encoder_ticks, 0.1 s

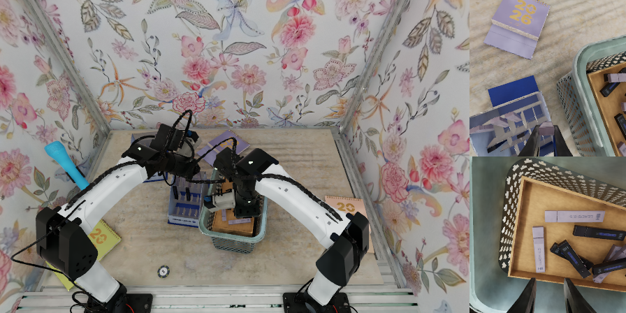R joints 46 96 98 -87 0 -49, 219 -82 205, 7 6 -100, 99 8 7, 28. L joints -27 97 89 -47 10 -5, 376 76 204, 42 -42 -81, -48 -86 20, 13. Camera -123 -61 884, 63 0 -78, 0 -100 -1
2570,3138,3167,1055,2053,1487,28,1741,3148,3055,1513,2166,1990,13

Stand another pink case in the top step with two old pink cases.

2572,3159,3153,1030,2058,1479,28,1738,3169,3049,1530,2144,1980,7
